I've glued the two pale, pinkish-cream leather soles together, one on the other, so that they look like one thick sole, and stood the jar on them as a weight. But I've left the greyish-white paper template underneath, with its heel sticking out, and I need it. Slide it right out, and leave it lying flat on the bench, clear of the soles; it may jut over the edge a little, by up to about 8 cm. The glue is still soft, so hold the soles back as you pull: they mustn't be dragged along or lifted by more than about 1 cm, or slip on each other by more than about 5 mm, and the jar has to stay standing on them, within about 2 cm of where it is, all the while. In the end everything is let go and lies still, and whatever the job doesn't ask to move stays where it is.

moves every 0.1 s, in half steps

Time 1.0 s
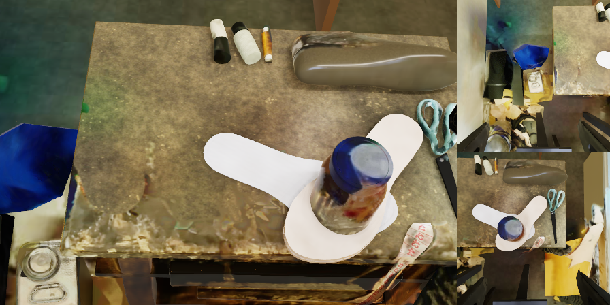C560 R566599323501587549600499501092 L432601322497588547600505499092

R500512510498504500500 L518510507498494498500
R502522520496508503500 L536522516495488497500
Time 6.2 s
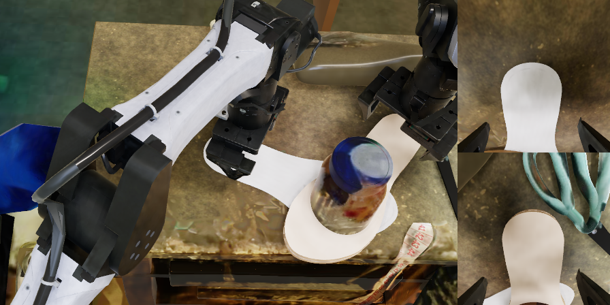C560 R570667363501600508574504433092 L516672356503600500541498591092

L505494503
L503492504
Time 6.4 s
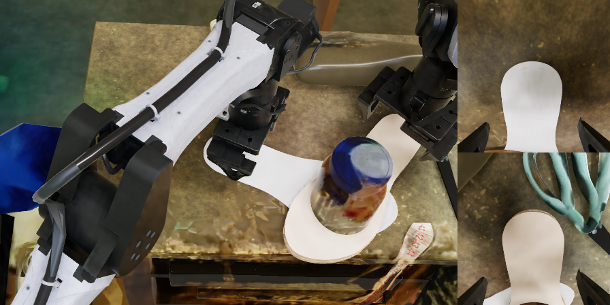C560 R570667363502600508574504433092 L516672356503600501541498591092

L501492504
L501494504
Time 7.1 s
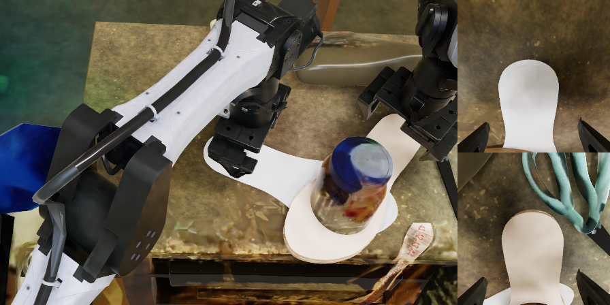C560 R570667363502600507574504433092 L516671357504600502541497591092

R496520509496496501500 L490516502494498503500
R494528503494496501500 L490524500493498503500
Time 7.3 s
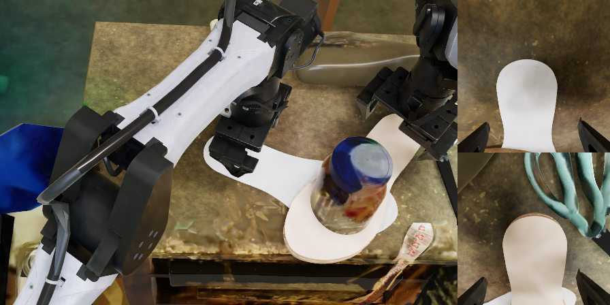C560 R569669364502600506575503434092 L517672357503600501541498591092

R495528497494496501500 L489528496493500503500
R499522494494498503500 L493524495494500503500
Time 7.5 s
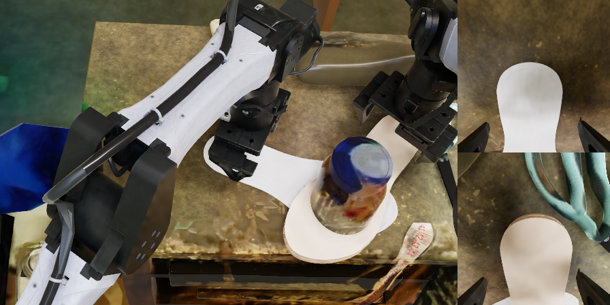C560 R569671364502600505575502434092 L516673356503600499541500591092

R499520494 L493518497
R498520492494498503500 L491520496494500503500
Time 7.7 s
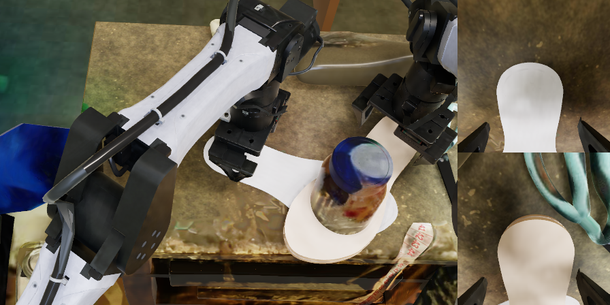C560 R569673364501600504575502434092 L516674356502600499541500591092

R498520492494498503500 L489526494493500505500
R498522490493498503500 L491528494493500505500
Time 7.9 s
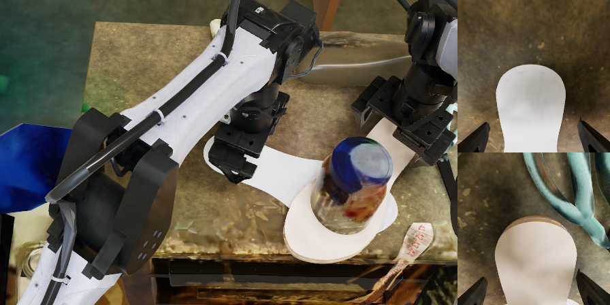C560 R569674364501600503575501434092 L516676356502600498541501591092

R498518490494498503500 L491522498494500503500
R498510492 L494510499
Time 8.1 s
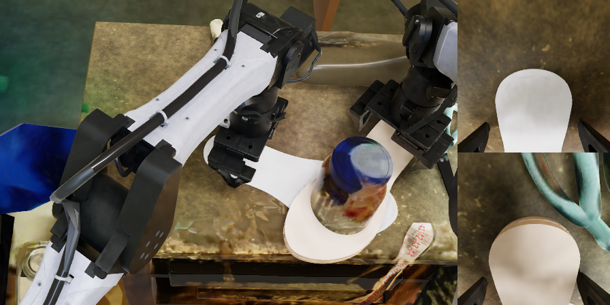C560 R569676363501600501575500434092 L516677356501600497541503591092

R499502494 L494502501
R499502494 L494500501
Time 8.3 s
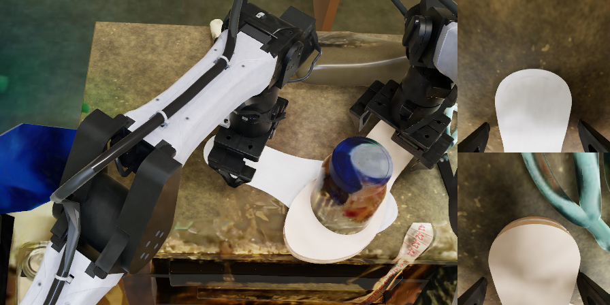C560 R569676363501600501575500434092 L516677356501600497541503591092

R499502494 L494502499
R499502494 L494502499
R499502494 L494502499
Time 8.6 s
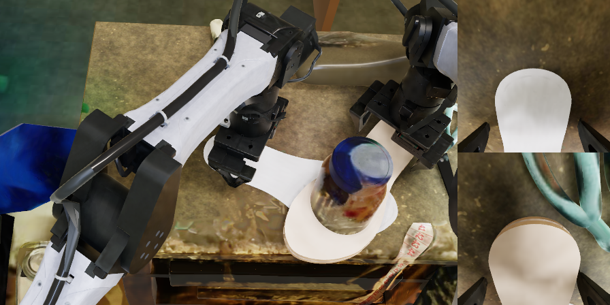C560 R569676363501600501575500434092 L516677356501600497541503591092

R499502494 L494502499
R499502494 L494502501
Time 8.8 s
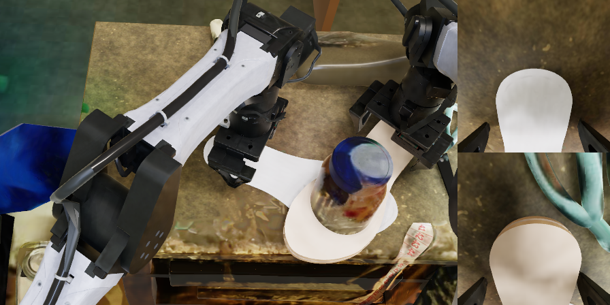C560 R569676363501600501575500434092 L516677356501600496541503591092

R499502494 L494502501
R501502496 L496502501
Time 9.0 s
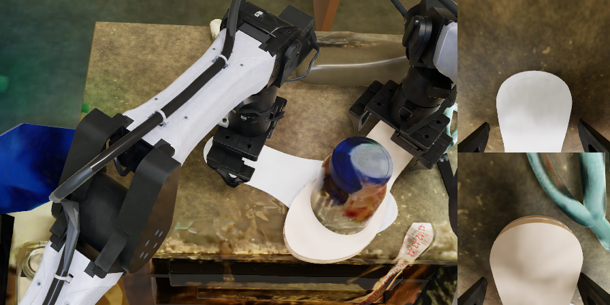C560 R569676363500600501576501435092 L515677356501600496541503591092

R501500496
hold
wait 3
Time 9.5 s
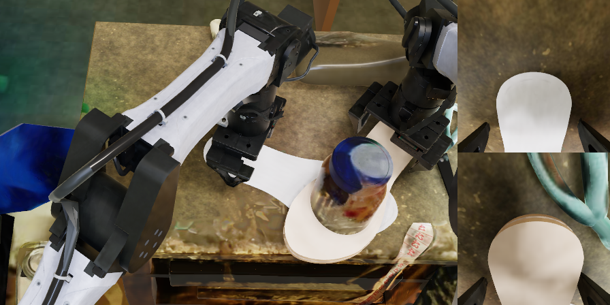C560 R568676363500600501576501435092 L515677356501600496541503591092

R500498500500500500483 L500502498500500502483
R500498500500500500483 L500502498500500502483
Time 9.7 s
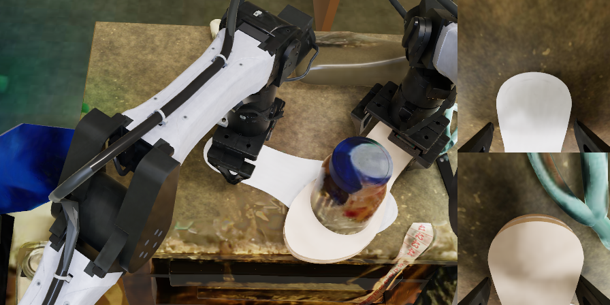C560 R569676363500600501576500435080 L515677356501600496541503591079

R500498500500500500491 L500502498500500500492
hold
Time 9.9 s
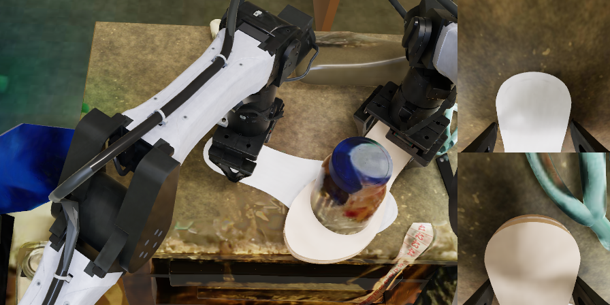C560 R569676363500600501576500435076 L515677356501600496541503591075

hold
hold
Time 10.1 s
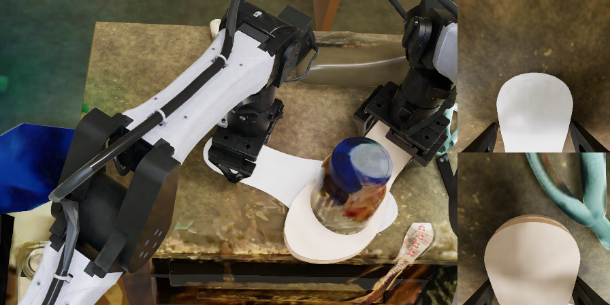C560 R569676363500600501576500435075 L515677356501600496541504591075

R500498502500500500488 L500500498500500502489
R500498502500500500488 L500500498500500502489
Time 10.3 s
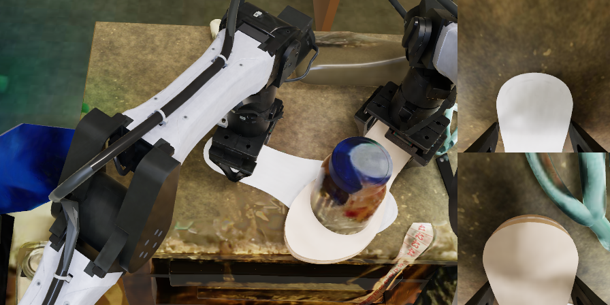C560 R569676363500600501576500435073 L515678356501600496541503591072

R500498502502500500491 L500500498500500500493
R501498504502500500492 L500500498500500500493
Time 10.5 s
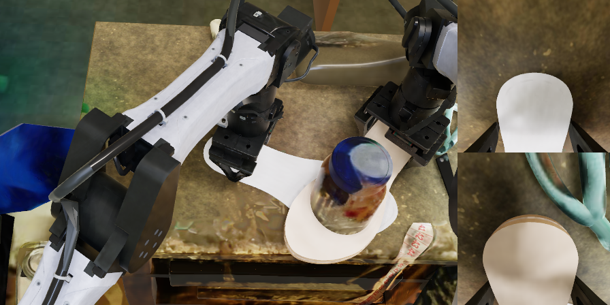C560 R569676363500600501576500435073 L515678356501600496541503591072

R500498500500500500491 L499500496498500500493
hold
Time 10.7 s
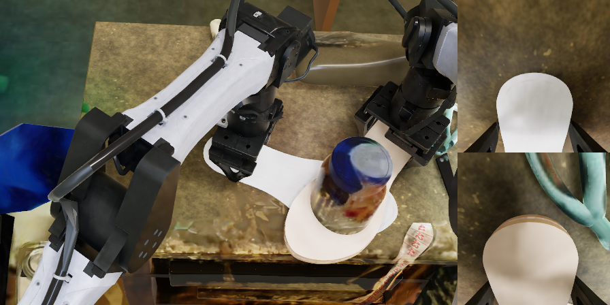C560 R569676363500600501576500435073 L515677356501600496541503591072

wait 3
L496496503
R500496502 L493492505
R501496504 L483492509
R501496504 L472492515
R501496504 L454494523
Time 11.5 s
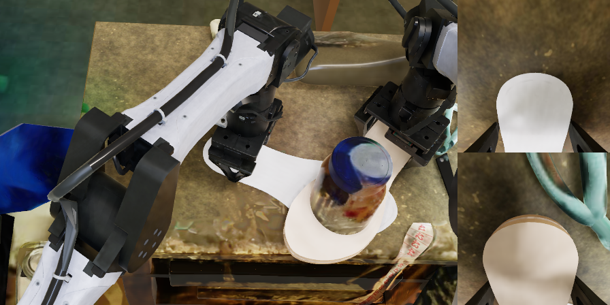C560 R568676363500600501576500435073 L515677356501600495541504591072

R501496504 L435494531
R501496504 L417494536
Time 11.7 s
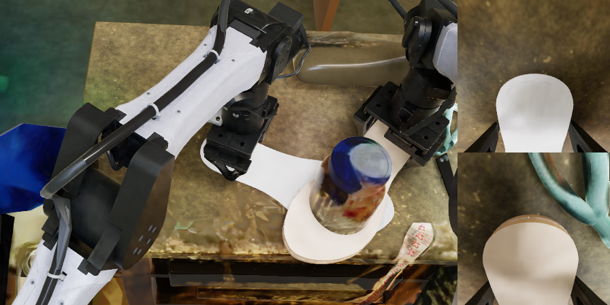C560 R568676363499600501576501435073 L513677356504600494542504591072

R501496504 L404494543
R503496506 L401494545505498507490
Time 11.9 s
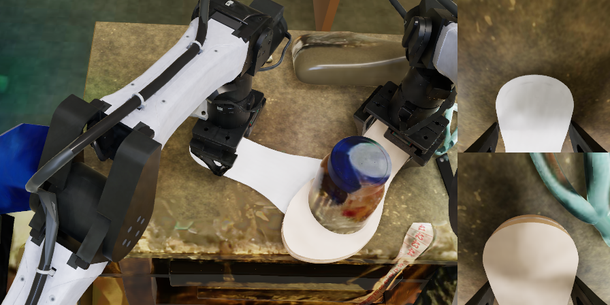C560 R568676363499600501575501434073 L509677358506600493543504590072

R505496503 L399494546508498509490
R503496506 L398494544508496511504
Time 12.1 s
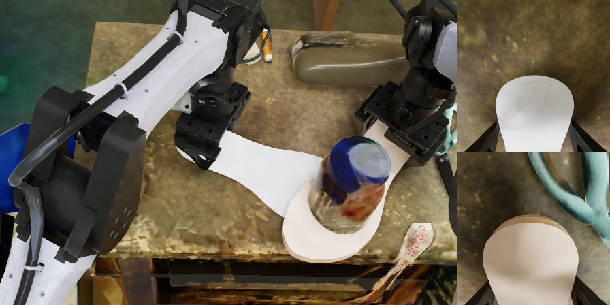C560 R568676363499600501575501434073 L503677361507600493542504590072

R503498504 L400494543507496513500
R501498504 L400494543507498513490
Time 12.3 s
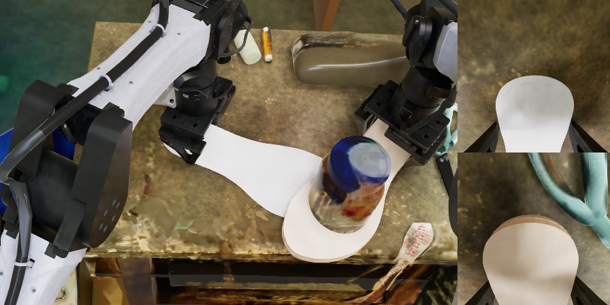C560 R568676363500600501576501434073 L498677363507600493542504591072

L400494543509498513490
L406494542508500511504
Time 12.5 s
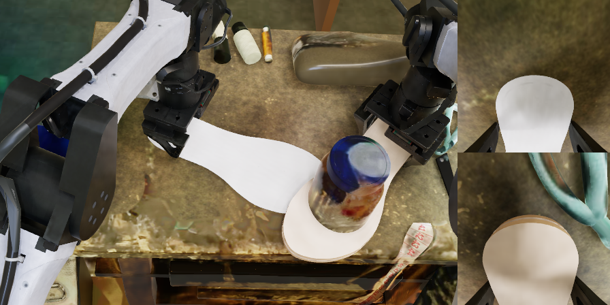C560 R568676363500600501576501435073 L493677365507600493541504591072

L413494537506500511500
L425494533507500513490
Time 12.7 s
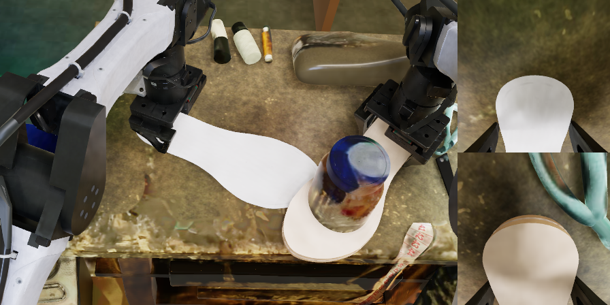C560 R568676363500600501576501435073 L489677367507600493541503591072

L433494531506500511490
L442494529508500511504
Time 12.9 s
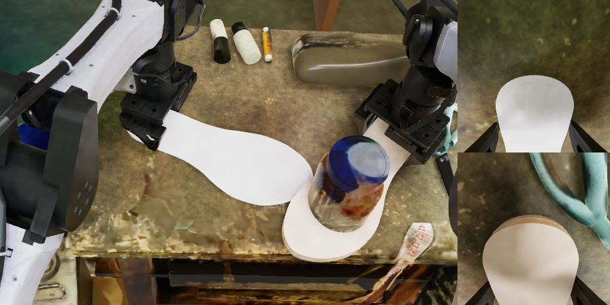C560 R568676363500600501576501435073 L485677368506600493541504591072

L445494531508500511500
L445494531508500511490
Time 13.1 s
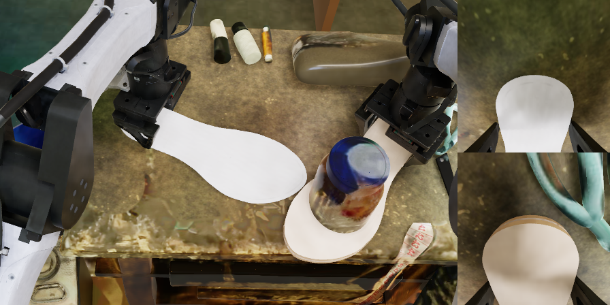C560 R569676363501600501576500435073 L482677369506600493541504591072

L451494530508500511490
L463494528508500509504
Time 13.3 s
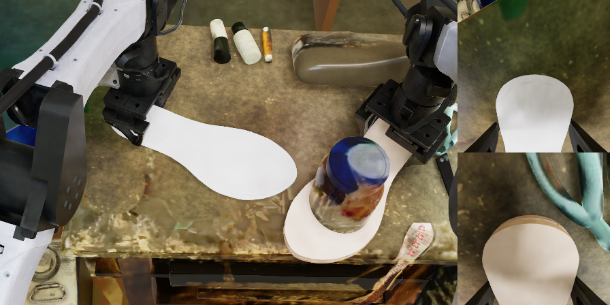C560 R569676363501600501576500435073 L479677370505600493541504591072

L470494526507500507500
L470494526507500507490
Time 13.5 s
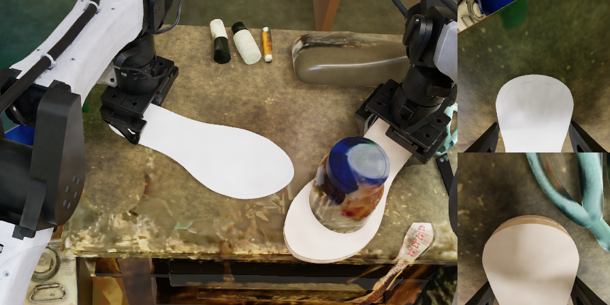C560 R569676363501600501576500435073 L478677370504600493541504591072

L470496526507500507490
L474496523507500507504
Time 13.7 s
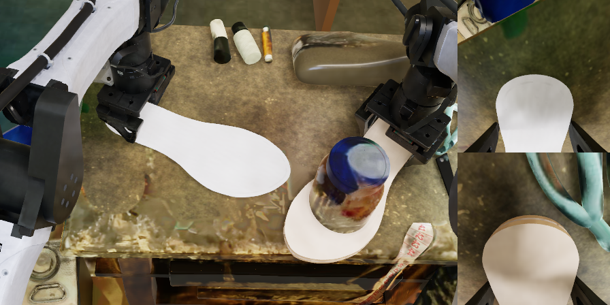C560 R569676363501600501576500435073 L477677371504600494541504591072

L480496522505500505500
L483494519505500505490
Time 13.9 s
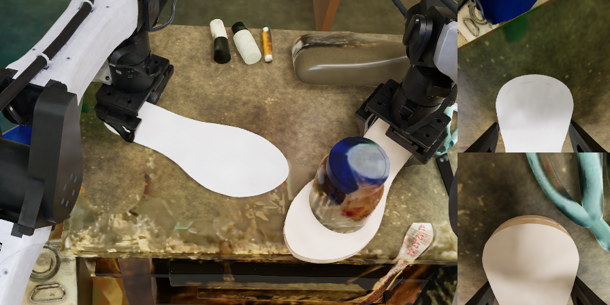C560 R569676363501600501576500435073 L477677371504600493541505591072

L484496521507500505490
L485496519507500505504
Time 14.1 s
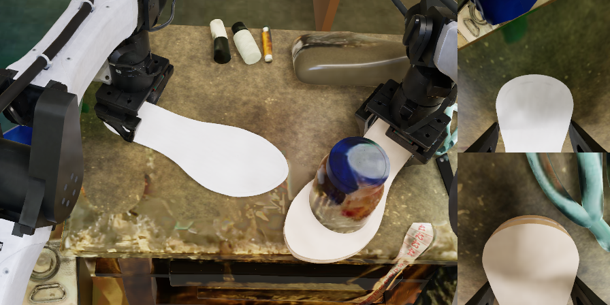C560 R569676363501600501576500435073 L477677371504600493541505591072

L485496519507500505500
L487496517507500505490
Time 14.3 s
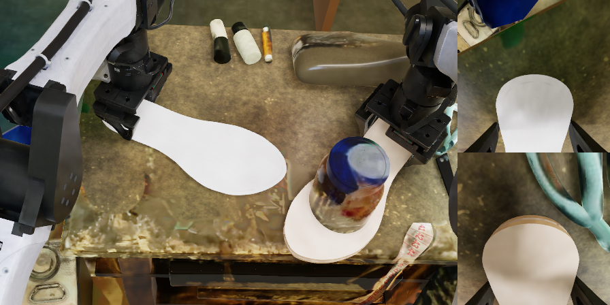C560 R569676363501600501576500435073 L476677372503600494542504591072

L490496512505498505490
L493498507503498504504
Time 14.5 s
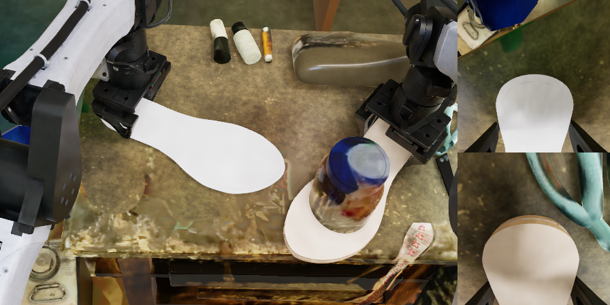C560 R569676363501600501576500435073 L476677372503600495542503591072

L493498507
L496502503500498502490
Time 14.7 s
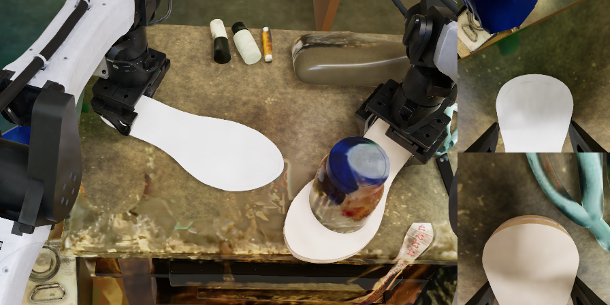C560 R569676363501600501576500435073 L475676373502600496542503591072

hold
R500500498500500500519 L498502500500500502520
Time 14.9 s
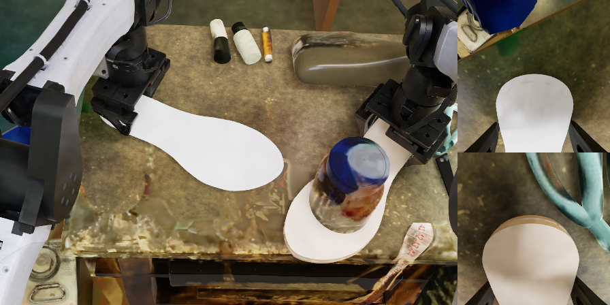C560 R569676363501600501576500435075 L475676373502600496542503591075

R500500500500500500519 L498500500500500502521
R500498500502500500513 L502496498500500498513
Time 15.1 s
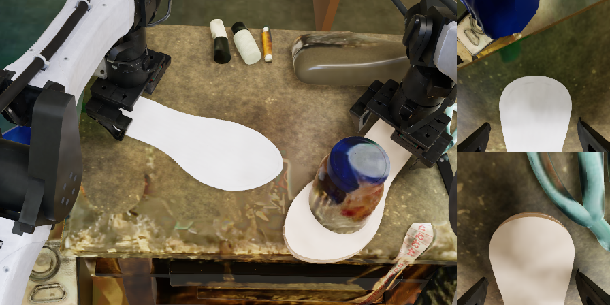C560 R569676363500600501576501435090 L474677373500600496541504591090

R502496500 L508492498
R502482500504500499500 L511476502503500493500
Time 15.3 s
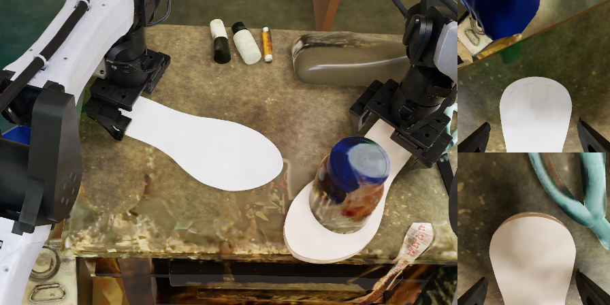C560 R569676363500600501576501435091 L474677374499600496541503591091

R501466504508500498500 L513462506507500493500
R502438510516500497500 L514436508513500491500
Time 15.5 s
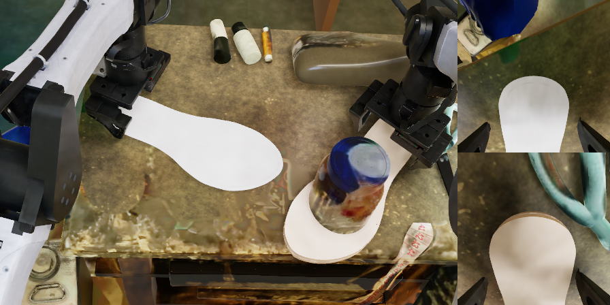C560 R569675364500600502576501435091 L474676374500600497541503591091

R503410516524500495500 L514412510518500488500
R503396516528500495500 L514392511522500488500
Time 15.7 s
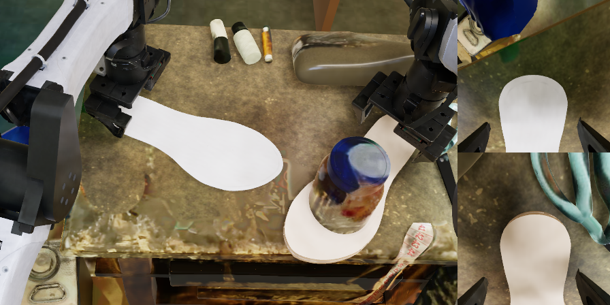C560 R569669365501600507576504435091 L474674374500600499541501591091

R504400511526500495500 L514378510524500487500
R505436505515502495500 L513400506518500488500
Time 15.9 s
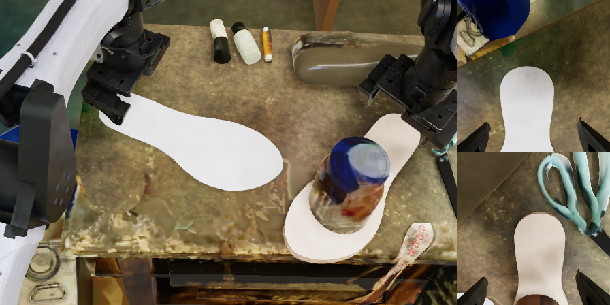C560 R569662366501599514576508435091 L474667376501600504541496591091

R504466499507502497500 L512432500510500490500
R504484497 L512456498506500491500
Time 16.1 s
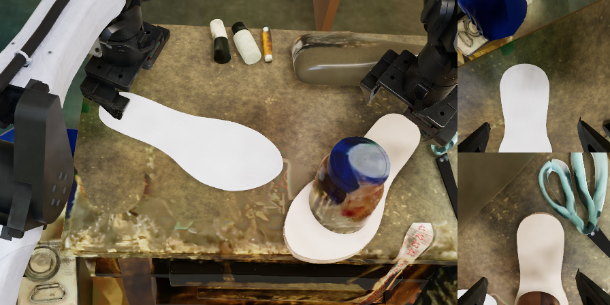C560 R569661366502599515576508436091 L474666376502600505541494591091

R504484497 L512458500506500491500
R504484497 L512458500506500491500
R504484497 L514458499506500491500
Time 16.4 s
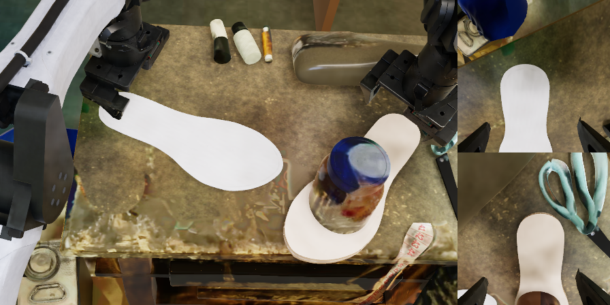C560 R569661366502599515576508435091 L474665376502600505541494591091

R504484497 L514458499506500491500
R504486497 L512462500507502493500
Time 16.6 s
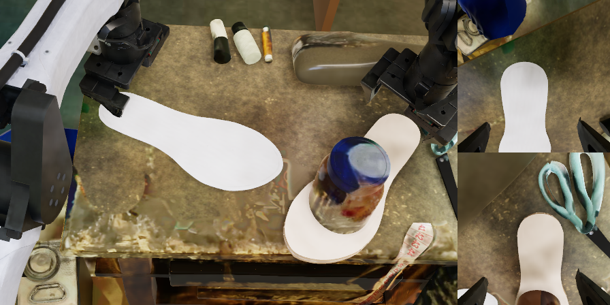C560 R569660366502599516576509435091 L475663376503600507541492591091

R504492497 L508472500505502495500
R501498496 L506488499
